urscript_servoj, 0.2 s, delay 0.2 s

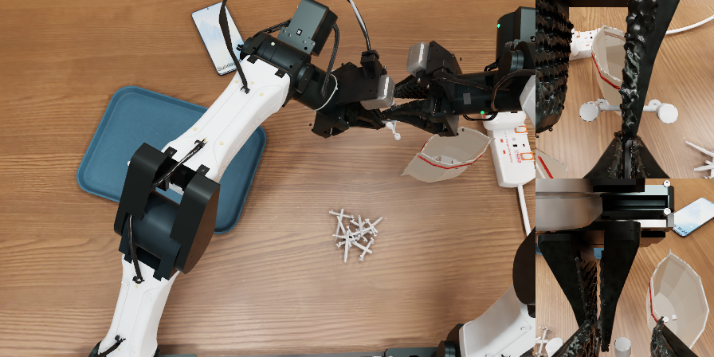R joints -8 106 86 -61 -56 -77, 385 -162 200, 21 81 -55, 96 -27 -2, 28. L joints -32 131 114 -48 54 59, 370 -139 169, -22 -82 -53, -97 24 3, 4. Camera 30 40 900, 32 -1 -95, -3 -100 0
servoj([-0.1467, 1.8549, 1.5068, -1.0598, -0.9825, -1.3509]) # right
rq_move(171) # right
servoj([-0.5548, 2.2810, 1.9846, -0.8453, 0.9478, 1.0299]) # left
rq_move(244) # left

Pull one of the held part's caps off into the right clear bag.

servoj([-0.1462, 1.8515, 1.5049, -1.0566, -0.9809, -1.3506]) # right
rq_move(183) # right
rq_move(255) # left
